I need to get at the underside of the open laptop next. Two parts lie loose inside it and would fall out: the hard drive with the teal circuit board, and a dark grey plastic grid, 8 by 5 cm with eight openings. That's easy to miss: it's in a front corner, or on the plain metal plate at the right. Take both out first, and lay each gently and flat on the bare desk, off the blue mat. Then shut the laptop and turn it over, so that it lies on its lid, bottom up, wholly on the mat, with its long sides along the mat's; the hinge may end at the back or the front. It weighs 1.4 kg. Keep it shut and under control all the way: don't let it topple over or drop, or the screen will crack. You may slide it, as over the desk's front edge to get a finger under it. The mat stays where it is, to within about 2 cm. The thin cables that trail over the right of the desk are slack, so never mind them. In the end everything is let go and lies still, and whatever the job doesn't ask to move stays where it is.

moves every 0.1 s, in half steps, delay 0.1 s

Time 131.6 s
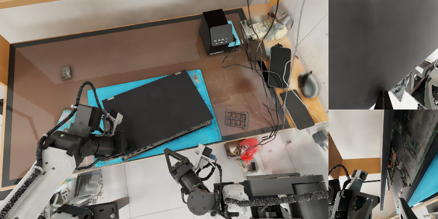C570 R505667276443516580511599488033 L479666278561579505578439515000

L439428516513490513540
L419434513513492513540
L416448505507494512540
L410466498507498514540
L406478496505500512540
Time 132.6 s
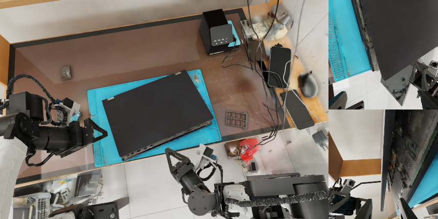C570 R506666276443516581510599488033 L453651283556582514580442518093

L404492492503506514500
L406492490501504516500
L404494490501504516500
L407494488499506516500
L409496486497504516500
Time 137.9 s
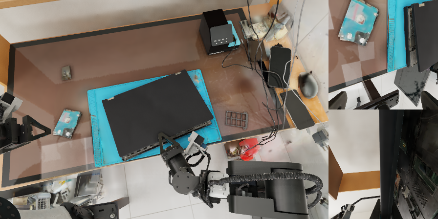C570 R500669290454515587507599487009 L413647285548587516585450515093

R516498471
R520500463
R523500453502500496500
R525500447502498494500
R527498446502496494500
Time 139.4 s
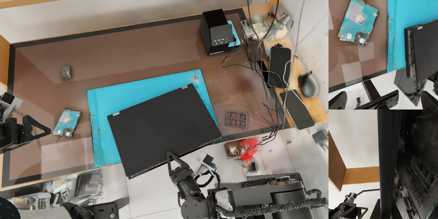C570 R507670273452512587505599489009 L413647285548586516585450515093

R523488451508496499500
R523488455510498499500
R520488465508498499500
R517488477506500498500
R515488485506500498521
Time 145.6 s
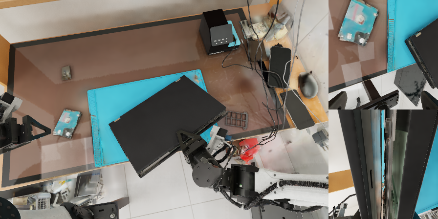C570 R516660287450542576524591466038 L413647285548586516585450515093

R457424507456476467490
R457422507456478467490
R460414505456478467490
R462404504458478469490
R473396482460472471490
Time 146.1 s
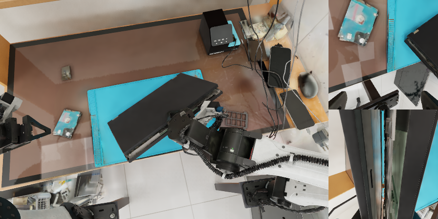C570 R509645298462573557544568441038 L413647285548586516585450515093

R482386463464466474490
R494376437467460478490
R499368426471456484490
R501360422475458490490
R497346428480462499490
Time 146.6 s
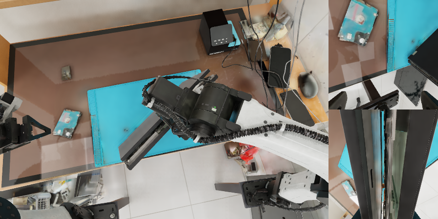C570 R507635295478593531568537437038 L413647285548586516585450515093

R489366449491474513490
R490400463497486522490
R498434472499494520490
R500448476499498518490
R493444480501500522490
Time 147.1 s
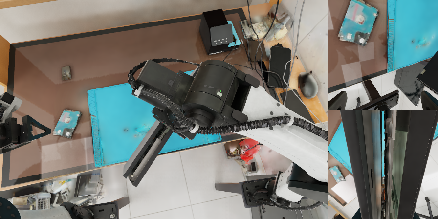C570 R508622289484597517581523446038 L413647285548586516585450515093

R481440485504502528490
R477438489504502530490
R479446491504502526490
R486456493505502522490
R492468496503502516490
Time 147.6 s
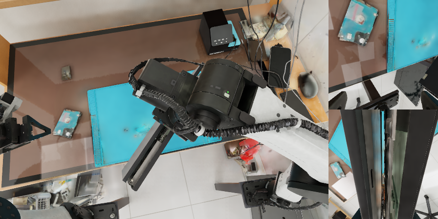C570 R507619287480597516580526446038 L413647285548586516585450515093

R498476500503502512490
R498484502503502508490
R496492506504502506490
R494498506
R492504507
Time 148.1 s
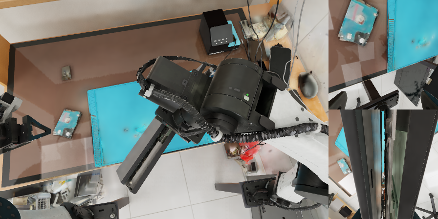C570 R508615286475595517578530445038 L413647285548586516585450515093

R492506505
R496506506
R498508504
R500508502
R502506502
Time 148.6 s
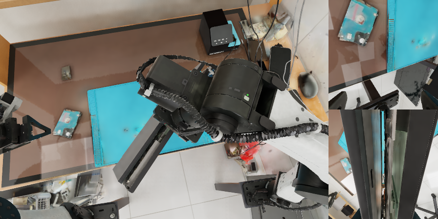C570 R506615286473595518577532446038 L413647285548586516585450515093

R502504502
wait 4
R502502500506478494490
R502502500513456489490
R502502500523426483490
R500502500529406480490
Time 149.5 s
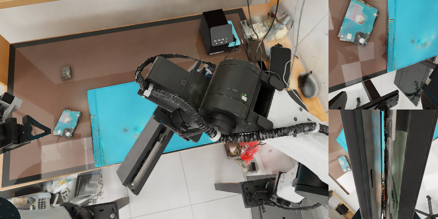C570 R506615286474595518583532454038 L413647285548586516585450515093

R500502500534386474490
R502500502538374472490
R500498502540366472490
R500498500542362471490
R500498500542360471490
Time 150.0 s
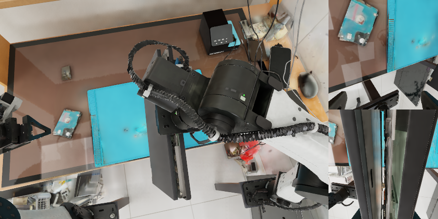C570 R507616286474595518595522522038 L413647285548586516585450515093

R500498500542360471490
R500498502542360471490
R500498500542358471490
R500498500540366472490
R500498500538374472490
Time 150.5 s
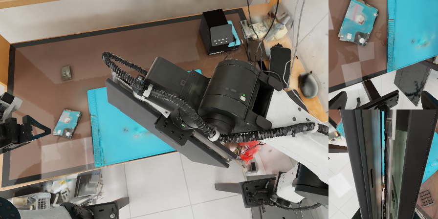C570 R507616286474595517549497587038 L413647285548586516585450515093

R500498500534390476490
R500498500529404480490
R492510528529438482490
R483524553529464484490
R481524553525482490490
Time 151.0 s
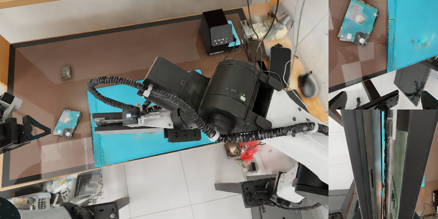C570 R507616286474595517495481598038 L413647285548586516585450515093

R472536570527494490490
R467546584529500488490
R469544574525502488490
R465554586527504486490
R460560596531506486490
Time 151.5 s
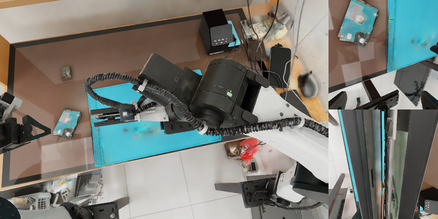C570 R505618294475593529488468594038 L413647285548586516585450515093

R467554582527504486490
R466552588529506486490
R468544588531506488490
R471540586533506488490
R477532575529506490490
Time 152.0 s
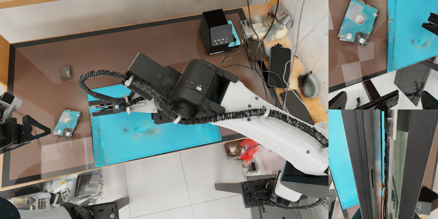C570 R500626304479590537489460591038 L413647285548586516585450515093

R480530571527506488490
R484526569527508488490
R484526567527508488490
R486522567527508490490
R488518565527508490490
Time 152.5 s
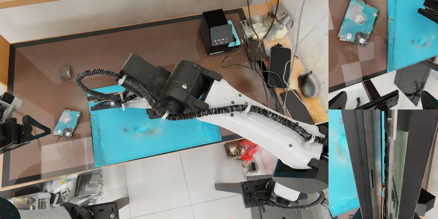C570 R497630309481589542489455589038 L413647285548586516585450515093

R490514563527508490490
R492516564527508490490
R492518564527508488490
R492516560525508488490
R494514556525508490490
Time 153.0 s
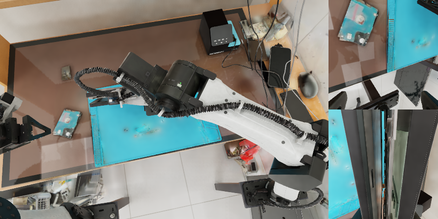C570 R496631312481587545489452587038 L413647285548586516585450515093

R497510550523506489490
R499504548523506491490
R499502546523506491490
R499504546523508491490
R501504544521508491490
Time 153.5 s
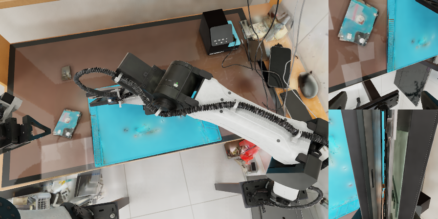C570 R495632313482587546488451587038 L413647285548586516585450515093

R504502536519508491490
R508496527514506493490
R511486517512506495490
R509482509508504499490
R506484504506504500490
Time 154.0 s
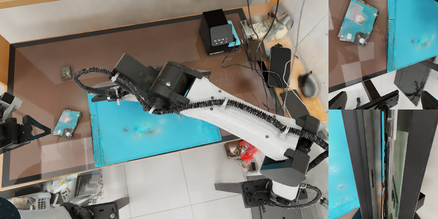C570 R494635318487584553488446583038 L413647285548586516585450515093

R504486502
R502486500
R500488498
R500488498
R500488498
R500488498
R500488498
R500490498
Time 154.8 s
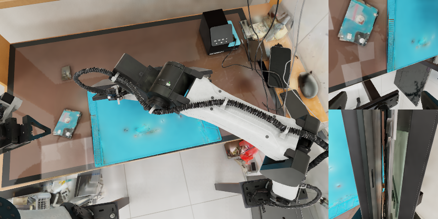C570 R495635319488583554488445582038 L413647285548586516585450515093

R502492498
R502494498
R504496498
R504496498
R504498498
R504498498
R502498498
R502498498
R502498498
R502498498
R502498498
R504498498
R502514492504498502490
R503530488508498504490
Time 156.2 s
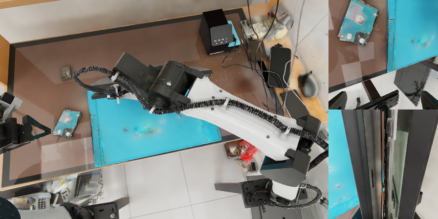C570 R495634319487583555489444582038 L413647285548586516585450515093

R505544482512496505490
R501546480516496507490
R491538477521496511490
R481526479527496518490
R477524477531496518490
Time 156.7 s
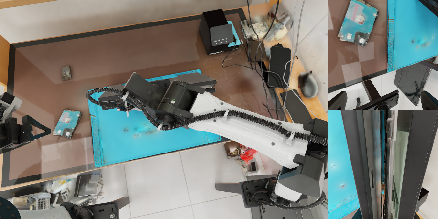C570 R499644315489581558488441580038 L413647285548586516585450515093

R479528477533498516490
R480534475533498516490
R482538475533500514490
R482542475533500514490
R484546475533500514490
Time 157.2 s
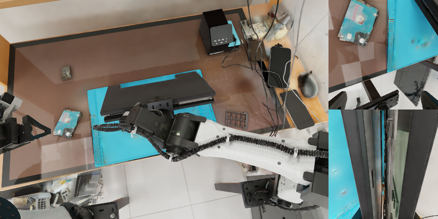C570 R499649309485568571488427567038 L413647285548586516585450515093

R488548473533500512490
R492550473533500512490
R494554474533500512490
R494556474533500510490
R494558476533500510490
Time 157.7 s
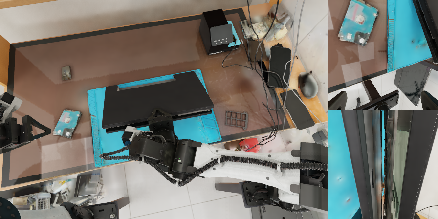C570 R499656303482553583491415552038 L413647285548586516585450515093

R493560478534502508490
R493552486528502508490
R499554492528506506490
R504552494528508506490
R508554493528508506490
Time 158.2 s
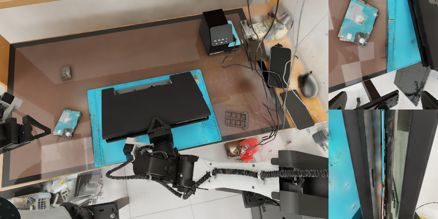C570 R497661298478540589492409540038 L413647285548586516585450515093

R512548495522508501490
R516546495520508501490
R518544495518508501490
R520546493520508501490
R525550492520508497490
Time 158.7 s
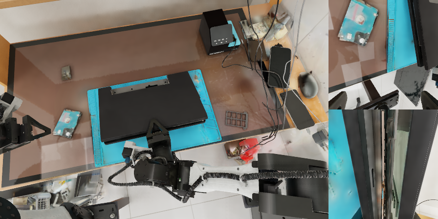C570 R495664297476533591496406533038 L413647285548586516585450515093

R527554492520508495490
R528548494518508495490
R528542498514508495490
R530536500512508497490
R530534500510510497490
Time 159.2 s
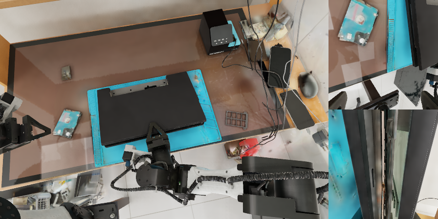C570 R495667296476527593496404527038 L413647285548586516585450515093

R532536500510510495490
R534540500508510493490
R532536500507508490490
R524526502504506494490
R516512503
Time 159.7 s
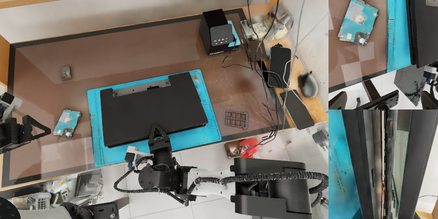C570 R496669295477524594495403523037 L413647285548586516585450516093

R514510505
R512508503
R512508503
R510508503
R510508503
